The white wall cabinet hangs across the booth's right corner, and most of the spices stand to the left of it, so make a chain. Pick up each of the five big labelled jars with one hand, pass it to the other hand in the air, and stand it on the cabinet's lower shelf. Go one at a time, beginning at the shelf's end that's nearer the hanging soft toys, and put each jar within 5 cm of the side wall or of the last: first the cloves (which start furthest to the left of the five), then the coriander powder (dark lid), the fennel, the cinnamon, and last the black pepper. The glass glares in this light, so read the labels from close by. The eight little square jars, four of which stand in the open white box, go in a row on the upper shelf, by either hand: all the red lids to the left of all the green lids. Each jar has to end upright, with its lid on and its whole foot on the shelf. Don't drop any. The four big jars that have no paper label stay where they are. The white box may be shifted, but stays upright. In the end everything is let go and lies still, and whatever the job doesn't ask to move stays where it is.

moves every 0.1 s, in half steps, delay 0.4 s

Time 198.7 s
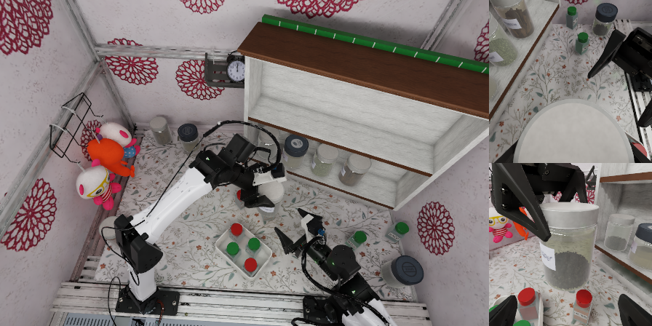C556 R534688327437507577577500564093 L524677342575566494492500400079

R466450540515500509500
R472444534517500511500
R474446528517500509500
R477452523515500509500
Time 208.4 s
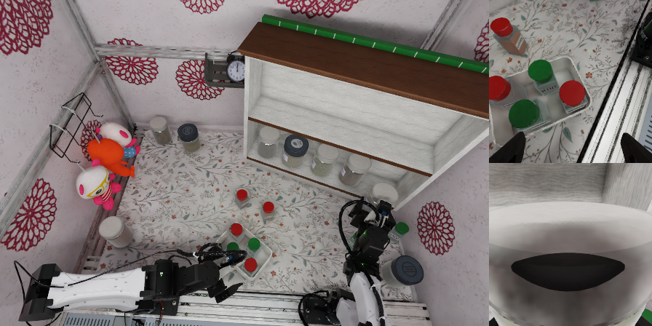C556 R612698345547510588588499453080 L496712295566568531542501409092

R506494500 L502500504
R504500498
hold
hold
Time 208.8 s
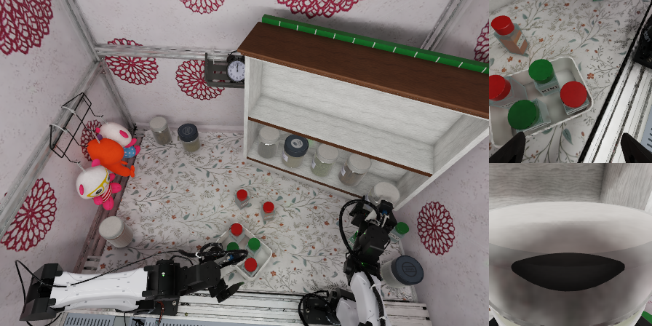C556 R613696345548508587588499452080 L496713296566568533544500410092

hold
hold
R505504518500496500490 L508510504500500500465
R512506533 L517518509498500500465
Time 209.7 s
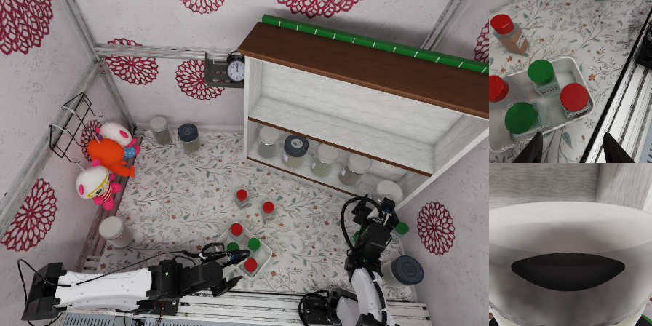C556 R617698349550511586586499450080 L498716298565568534546500411058

R519486555512494495490 L539506510502506492500
R515492545508494496490 L533506508502506492500
R506492528508494496490 L524500505502506494500
R503498524506494498490 L520500503502506494500
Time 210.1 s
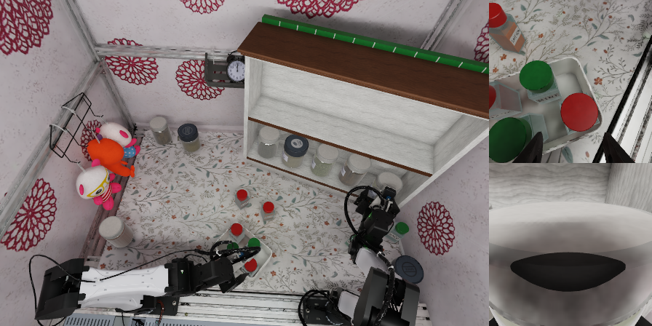C556 R623701360550512586587499450080 L503722301564569534547500412058

R501502522504494498490 L518500503502506496500
R503506522502494498490 L516504503502506498500
R501508520502494498490 L514506501500506500500
R499506518 L514504501500506500500
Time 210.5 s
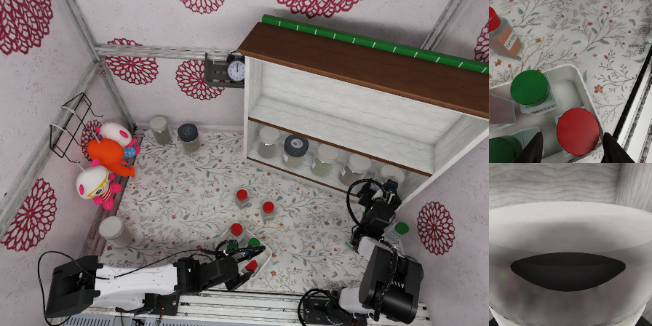C556 R625701365550509586587500450080 L507724302565567535547500412058

R499510514 L510500499
R499512510502496498490 L510496499502506498500
R498514506 L510492499502506498500
R496510504 L508494500500506498500
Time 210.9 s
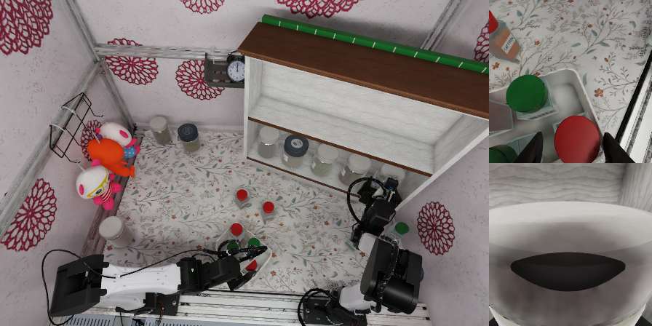C556 R627702368550508586587500450080 L508726303565567535547500412058

R494506502 L506496498
R494504502 L506496498
R492506502 L506496498
R494508502 L506496498
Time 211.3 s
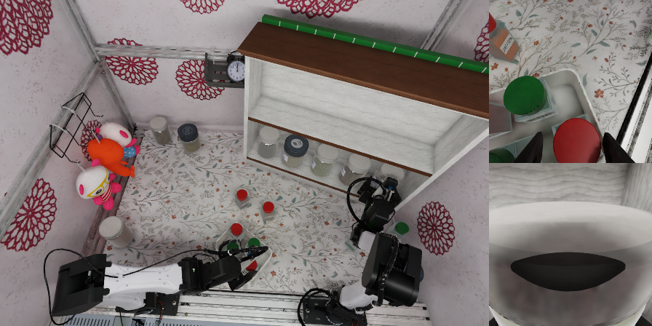C556 R628703369550508586587500450080 L509726303566567535547500411058

R494510502 L504496500
R494510502 L504494500
R494508500 L504494502
R496506498 L504494502
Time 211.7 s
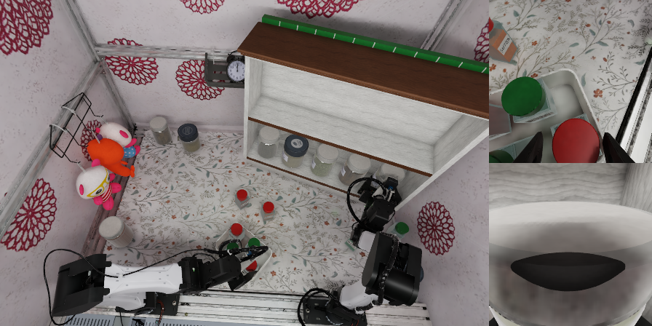C556 R628703369550507586587500450080 L509726303566567533545500411058

R498506498 L504494502
R498506498 L504494502
R498506498 L502494502
R498508496
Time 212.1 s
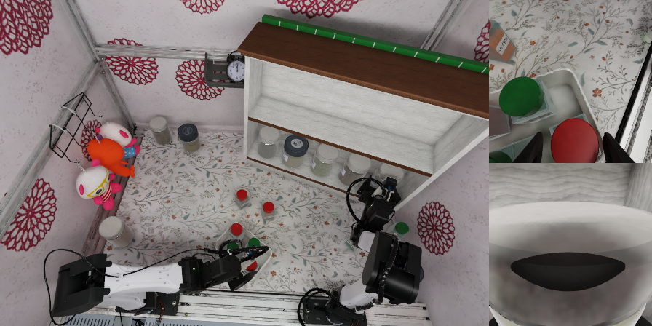C556 R627703369548507587587500451080 L509726302566567533544500410058

R500508496
R500504498
hold
hold
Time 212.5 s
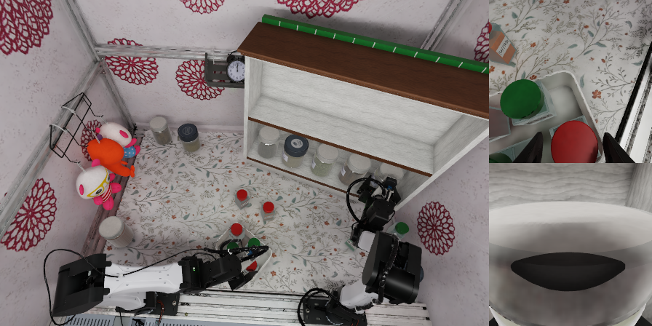C556 R627703369548507587588500452080 L509725303567567533544500410058

hold
R500500500500502500515 L500500500500500500469
R500500500498502500515 L500500500500500500469
R500500500498500502512 L500500498500500500485
R500506500 L500500500502500500488
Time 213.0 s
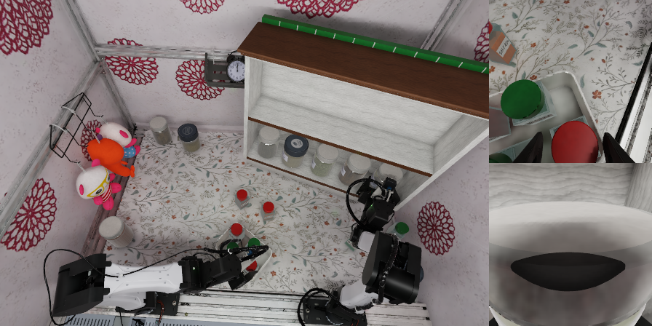C556 R627704369548507587588500452080 L509725303567567533544500410058

R500506500 L500500500500500500488
R498506500 L500500500500500500488
R485506481
R472504464496502502500
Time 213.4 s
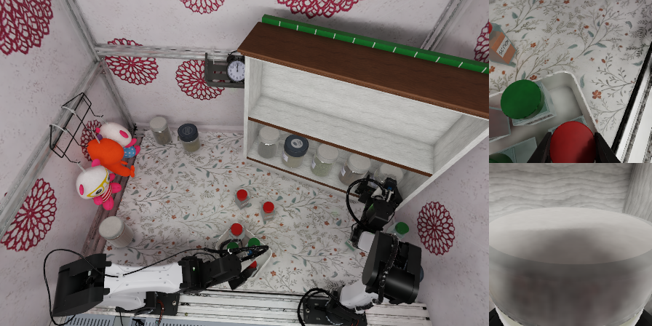C556 R627703369548506587588500452093 L509725303567567533544500410040

R460506438 L502482500
R456514424494502502500 L504466500502500498490
R462520428494502502500 L504456500
R454518436492496504500 L502448500
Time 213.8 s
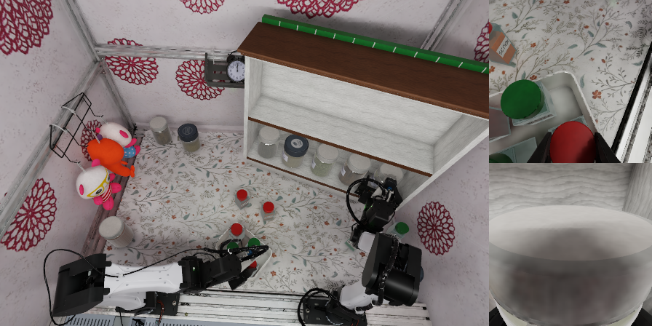C556 R625702366548506587588500452093 L509725303567567533544500410040

R445514443492490504500 L498450500
R445514451490488505500 L496458500
R439514455488482505500 L496464498
R434520460482478507500 L494466498
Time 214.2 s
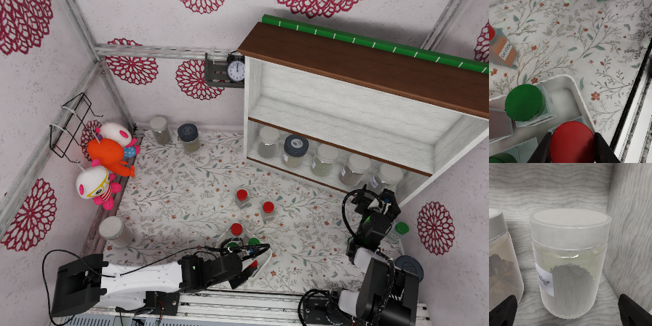C556 R619701356548505588588499452093 L510721303567567533544500410040

R422524458480472509500 L494462498
R436534470478478509500 L496466500
R443536475476476507500 L496464500
R443530479476474507500 L496464500
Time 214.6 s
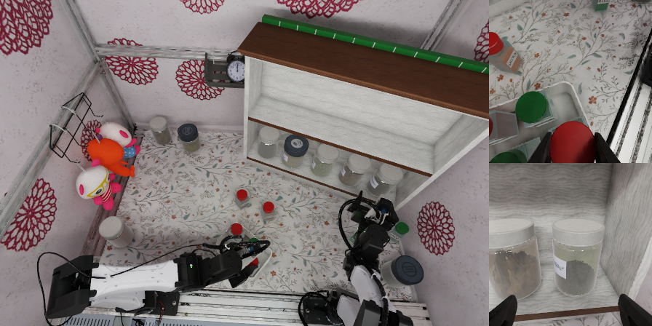C556 R610694347542501591591500458093 L510716303567567533544500410040

R437506476480470505500 L496458500
R443492483486474505500 L498460500
R437484480488472503500 L498450498
R431496478482470503500 L496444498500502498490
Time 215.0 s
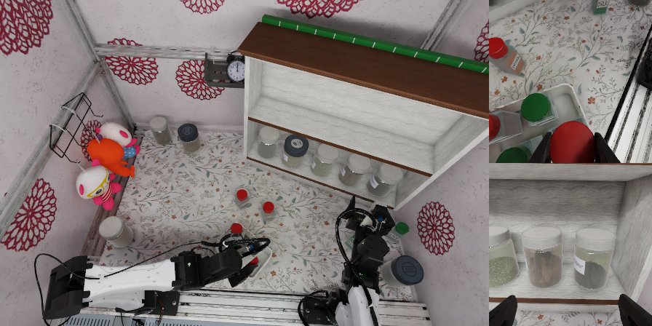C556 R601691341532503595595500468093 L510712303566567533544500410040

R422494468482466503500 L496434496
R436494474484472503500 L496442496502504498490
R437494476482472503500 L496448494500508500490
R433496476482470501500 L498454492500514504490
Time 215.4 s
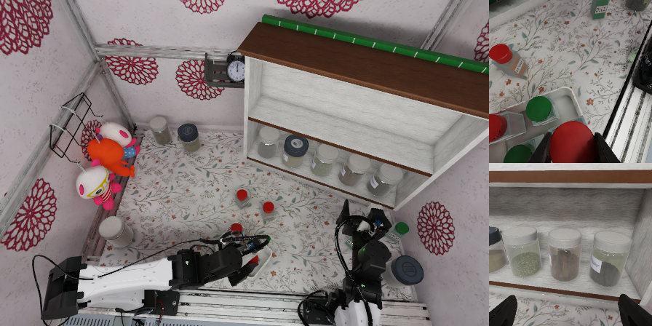C556 R592684337519503598598500481093 L510706302567567533544500410040

R422482470484468501500 L501448490498516504490
R439484475488474501500 L503456490500516504490
R440486473490474499500 L506456500498520504490
R442490471490474499500 L509458512498526506490
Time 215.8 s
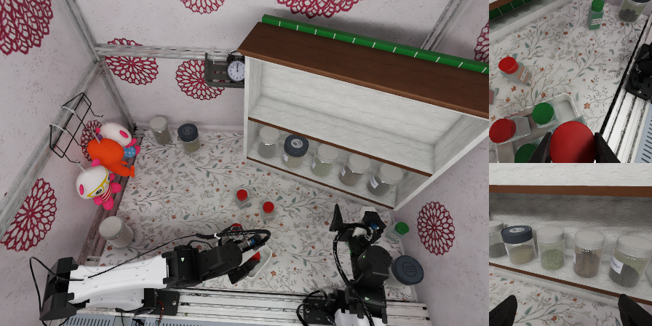C556 R581679333504507600600500496093 L510698302568566531542500409040

R451492475492478498500 L509464514498524506490
R446492471494474500500 L513460523500530504490
R444500467496472500500 L516464533500536504490
R448504469496474500500 L516470537498534502490
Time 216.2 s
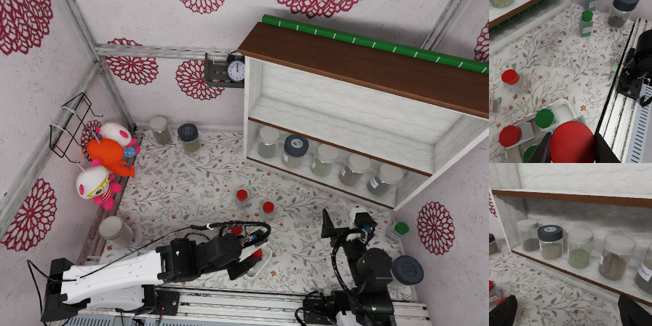C556 R568674327483509598598500518093 L512687305570566526535500406040

R444518471498474500500 L520472537500536502490
R445532475498476500500 L524474531498540502490
R443546477498474502500 L526470533498540500490
R445548483498478502500 L524472537498540500490
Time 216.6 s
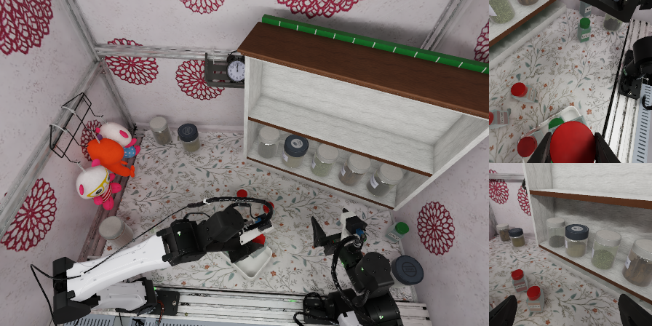C556 R559673323467510594594500534093 L514681313571567521527501404040

R451532487502482504500 L520476527498538500490
R455514486504484508500 L519480519496536500490
R465506490506488508500 L515486511496532500490
R482500499504496508500 L508494498494526500490
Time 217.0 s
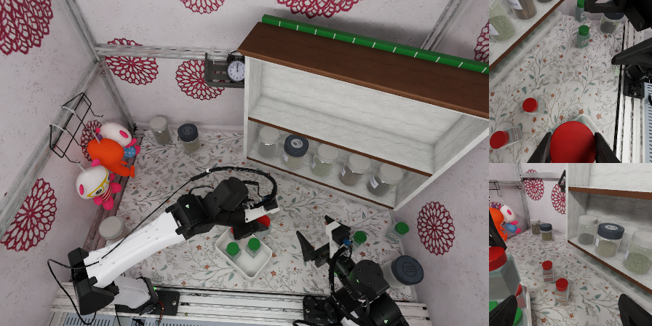C556 R547680317448511585585499552093 L518676324573568510512502401040

R482498507504498508500 L506496494494522500490
R483496511502498508500 L506496494494520500490
R477500511502496506500 L508492498494516498490
R474504509 L506496500494514498490
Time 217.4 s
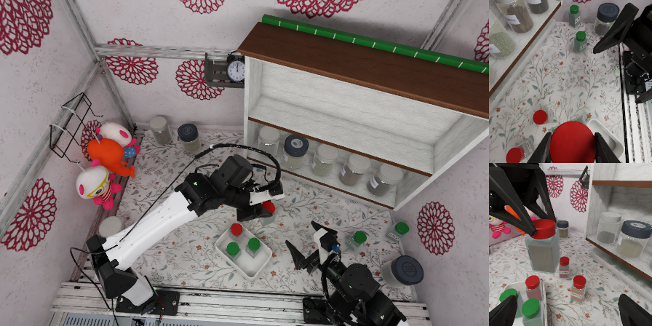C556 R541682314440509580580499560093 L521673330574568504502503400040

R472506508500494502500 L504498498492514498490
R474504509500494502500 L506496500492514498490
R479504511 L508494500494514498490
R478506509498496502500 L506498496494512498490
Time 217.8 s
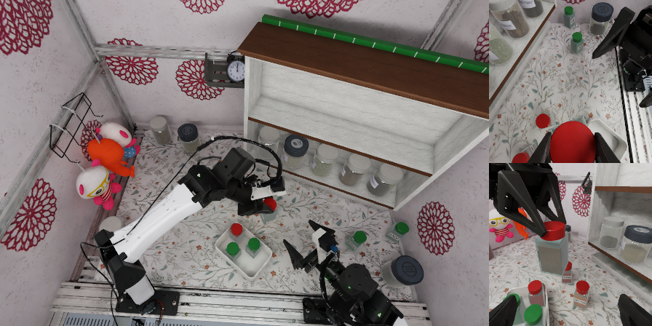C556 R538680314438506578578499562093 L522672332573568499496504400040

R484506507 L503500490492510498490
R488508505 L501502486492508498490
R492508504 L501500488492508498490
R492510504 L501500488492506498490
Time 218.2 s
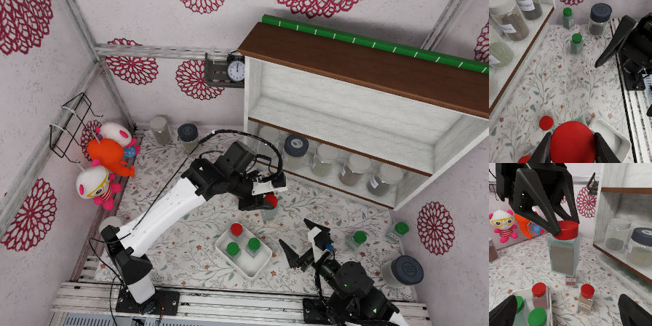C556 R536680315437506577578499563093 L523671334573568497493504400040

R492510504 L503500490492506498490
R492510502 L501502490494504498490
R494506502 L502502494
L500500496
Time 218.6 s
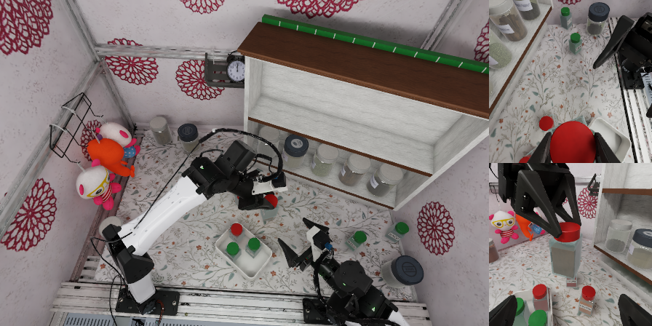C556 R536680315437505577577499563093 L523671333573568496491503400040

hold
hold
hold
hold
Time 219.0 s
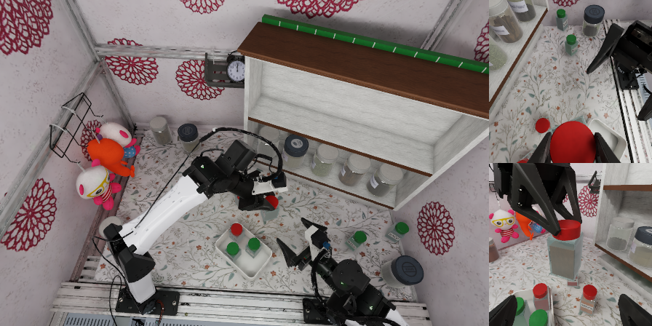C556 R535681316437506577577500563093 L523671332574567492489501401040

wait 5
R495502514500502500481
R487502527500504500481
R470488544502502502489
R461468554506502508500
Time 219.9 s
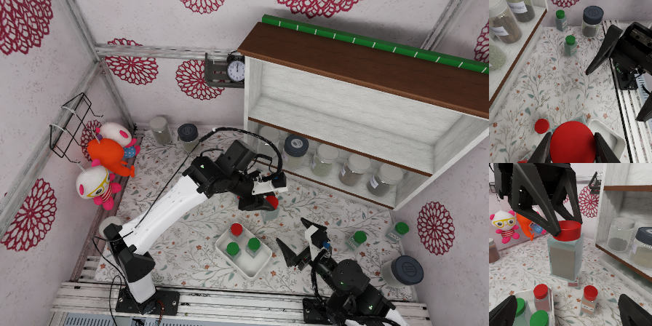C556 R535681316436506577577500564093 L523671332574567492489500401040

R465452548511502511500
R466440544515500515500
R474430538517500517500
R476430535517500517500
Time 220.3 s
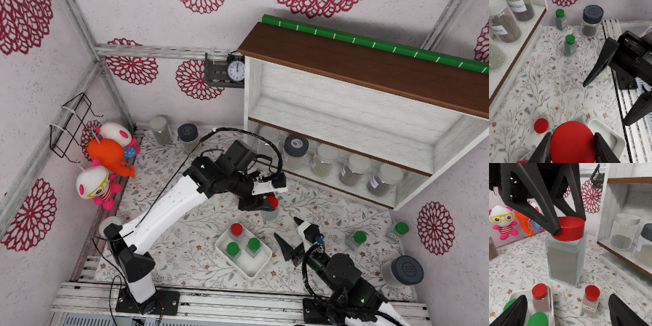C556 R530685322437511577577500563075 L523672332573567492489500401040

R481438527515500515500
R489452519513500511500
R495460512511500509500
R497466510508502508500
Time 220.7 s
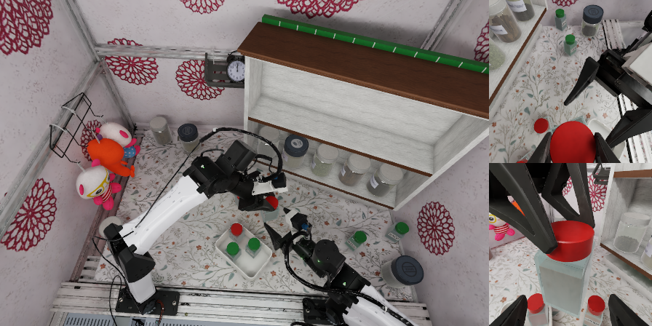C556 R524684328437511577577500564075 L523672332573567492489500401040

R496474508508502506500
R496480508506502504500
R498484508506502504500
R498486508
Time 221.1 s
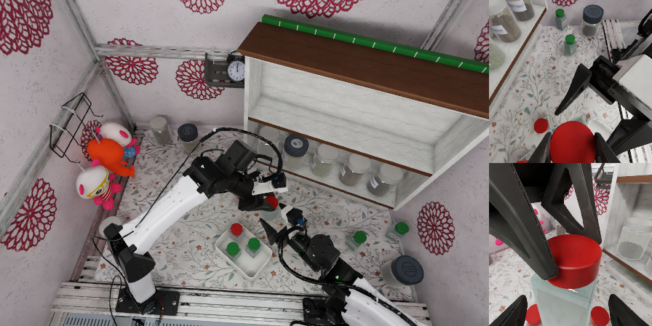C556 R521684331436508576576501564075 L523672332573567492489500401040

R500486506
R502486506
R506486504
R506488504
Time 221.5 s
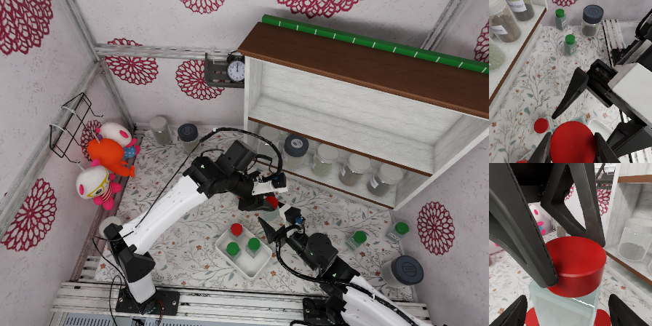C556 R520684332436508576576501564075 L523672332573567492489500401040

R506490502
R504490502
R504490502
R504492500
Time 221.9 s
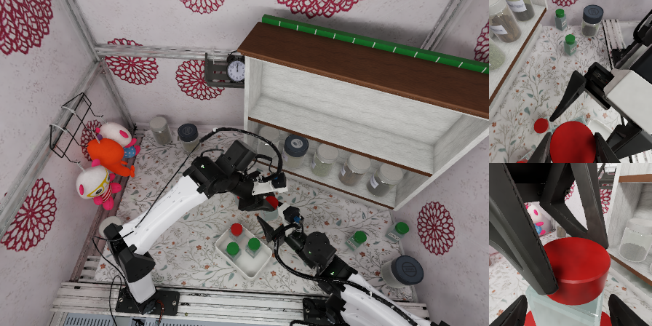C556 R520684332436508576576501564075 L523672332573567492489500401040

R504494500
R502496500
hold
hold
hold
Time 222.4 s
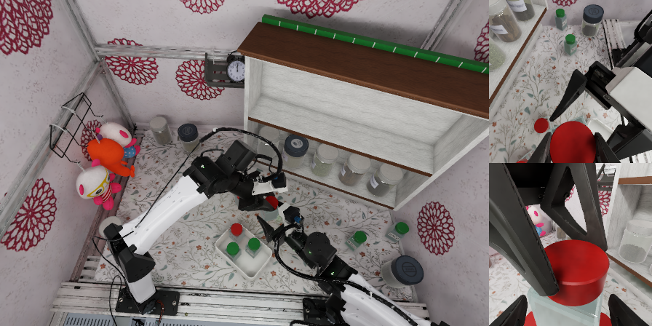C556 R520683332436506576576501564075 L523672332573568492489500401040

R500500502498500498460
R500502502498500498460
R500500502498500498472
R498500500498498498477
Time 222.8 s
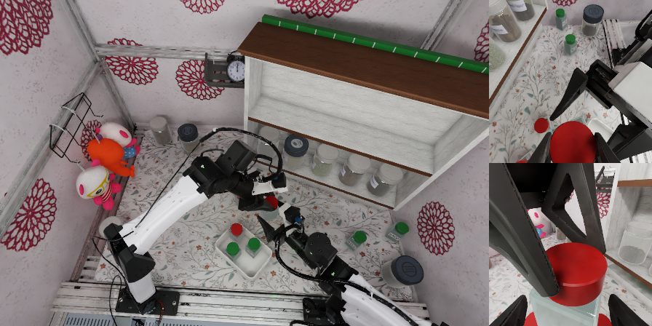C556 R520683332436506576576501565066 L523672332573568492489500401040

R498500500498498498477
R500500500498498498477
hold
hold
